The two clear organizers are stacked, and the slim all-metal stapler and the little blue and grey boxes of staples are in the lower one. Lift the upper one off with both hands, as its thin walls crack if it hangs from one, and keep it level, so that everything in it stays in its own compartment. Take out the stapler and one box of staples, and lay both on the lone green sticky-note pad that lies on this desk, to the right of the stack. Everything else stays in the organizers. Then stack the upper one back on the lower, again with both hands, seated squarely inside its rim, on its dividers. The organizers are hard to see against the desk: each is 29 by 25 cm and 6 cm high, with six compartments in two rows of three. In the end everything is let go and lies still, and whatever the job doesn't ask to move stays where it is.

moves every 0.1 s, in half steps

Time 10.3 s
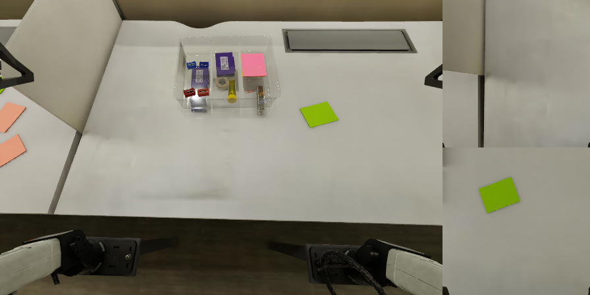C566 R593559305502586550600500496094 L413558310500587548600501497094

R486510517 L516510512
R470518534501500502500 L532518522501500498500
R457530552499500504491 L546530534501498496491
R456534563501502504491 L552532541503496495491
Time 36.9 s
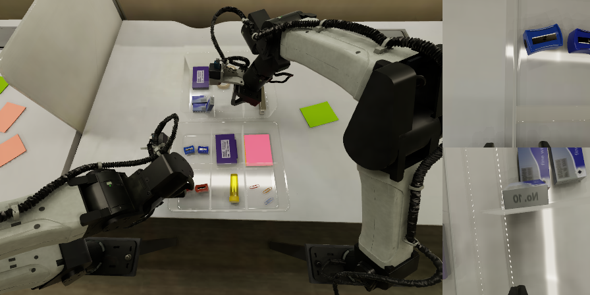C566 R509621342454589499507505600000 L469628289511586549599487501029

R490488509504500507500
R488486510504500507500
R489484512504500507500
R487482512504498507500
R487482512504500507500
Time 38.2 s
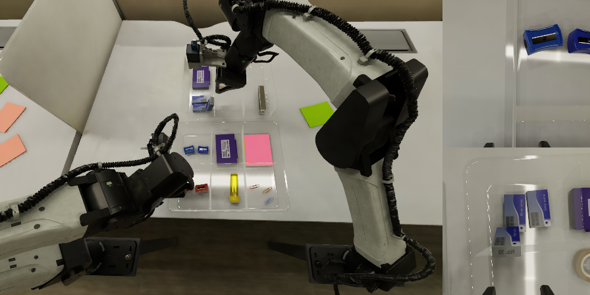C566 R497609346456590506499493600034 L469628289511586549599487501029

R493528490501492475513
R494520500506494477507
R494518502504494480500
R502520493501494483500
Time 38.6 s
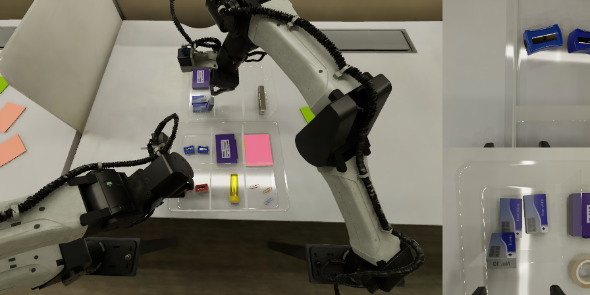C566 R494609348461592509497489599043 L469628289511586549599487501030

R502524487498494486500
R506530484495496485500
R502528491498496488500
R496530493499496490500
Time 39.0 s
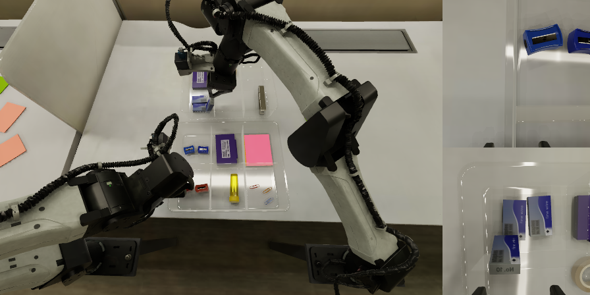C566 R493611347463593508496490599043 L469628289511586549599487501030

R494528495499498490500
R499520496500498492500
R501514498500498492500
R505512496500498492500
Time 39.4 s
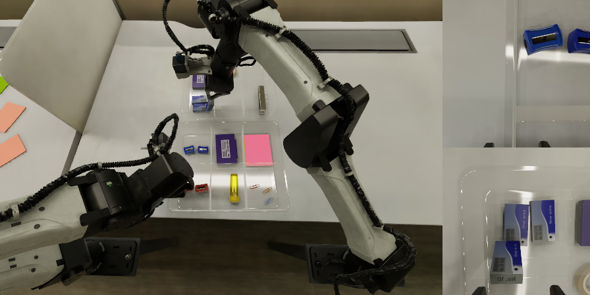C566 R492613347464593508495490599043 L469628289511586549599487501030

R508514498500500492500
R507516496498498492500
R505516496498498492500
R503510497
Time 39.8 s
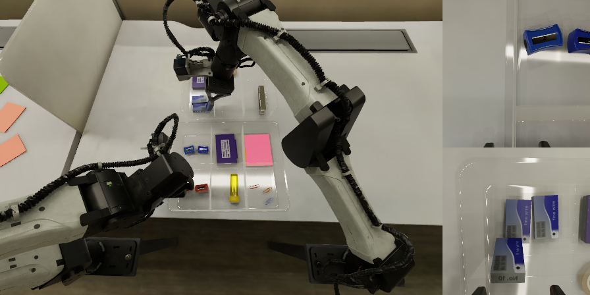C566 R492614347467594507495491599043 L469628289511586549599487501030

hold
R498496501
R499496502
hold
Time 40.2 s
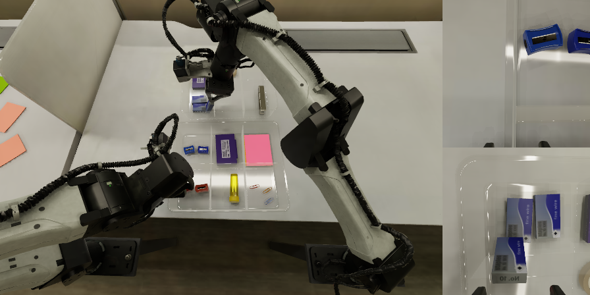C566 R492615346467594507494491599043 L469628289511586549599487501030

hold
hold
R498512501498502501500
R498522501496502499500
R498524501
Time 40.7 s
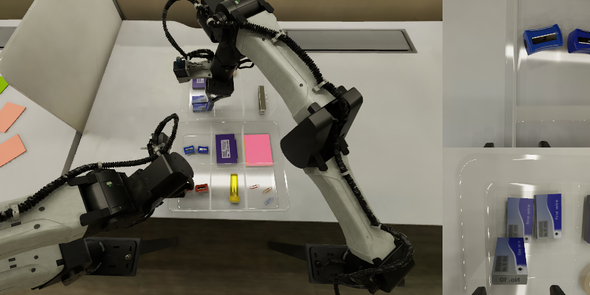C566 R493616346468594506494491599043 L469628289511586549599486501030

R496528501
R494524502
R492524502
R494522500
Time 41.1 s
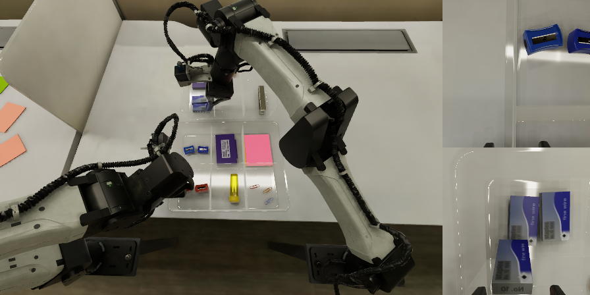C566 R493620346470595503494495600043 L469628289511586549599486501030

R492520500
R487502506506502505500
R485508507506502505500
R485510507
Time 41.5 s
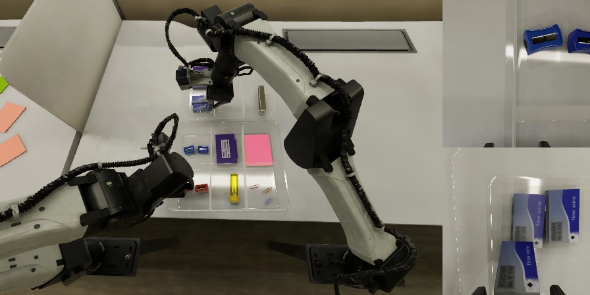C566 R493621345470595503494495600043 L469628289511586549599486501030

R485510507
R485510507
R487510506
R487510506
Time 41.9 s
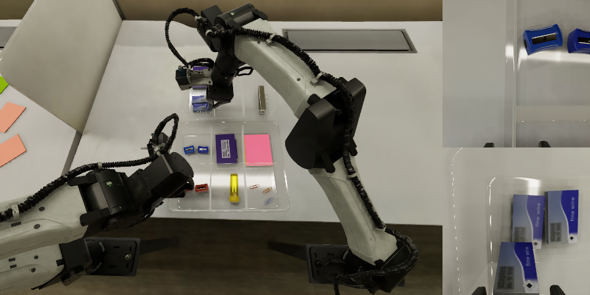C566 R493621345469595503494494600044 L469628289511586549599486501030

R487510506
R487510506
R487510506501502502460
R491508505501502502460
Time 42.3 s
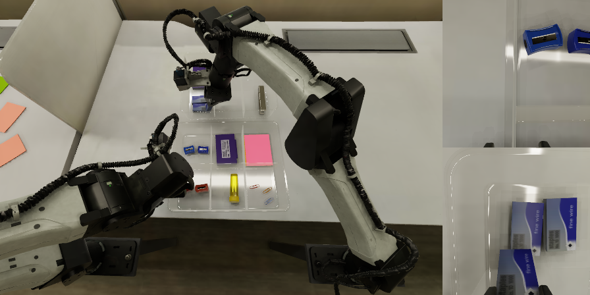C566 R491622346468595505493493599029 L469628289511586549599486501030

R499504504500504500473
R504506501498504501473
R504506501498502499473
R504506501
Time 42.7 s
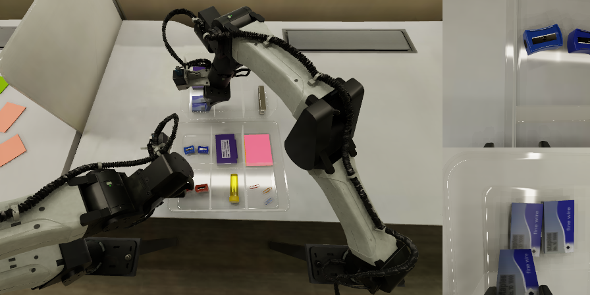C566 R491622346468595505494492600029 L469628289511586549599486501030

R504506501
R504506499
R504506499
R504504499
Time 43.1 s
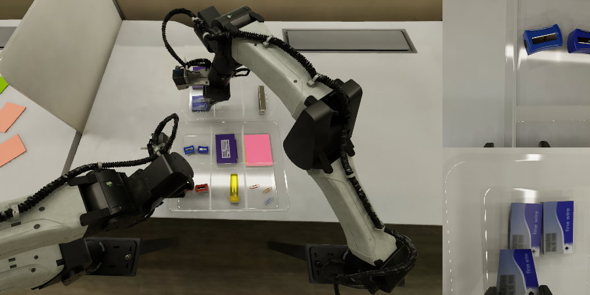C566 R490622346468595505494492600029 L469628289511586549599486501030

R503504497
R503504497
R501504498
R501504498
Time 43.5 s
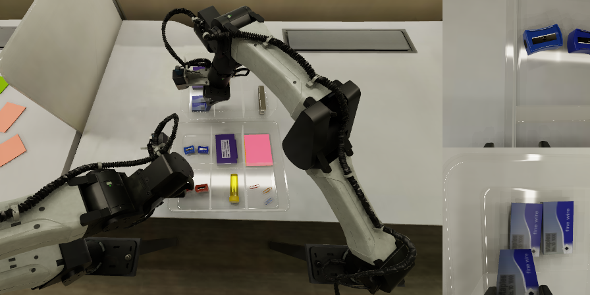C566 R490622346468595505494493600029 L469628289511586549599486501030

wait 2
R501504498
R503504497
R501484498500500506490
R501464498500502515490
R501442496501502523490
